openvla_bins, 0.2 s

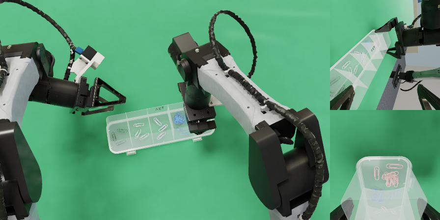R 75 12 822, 1 43 90, 21 88 -42, 91. L -114 -15 730, 91 18 38, 41 -16 -90, 93. Camera 807, 0 -41 -91

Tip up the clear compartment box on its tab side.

128 128 127 128 127 128 228 128 128 128 128 128 128 255
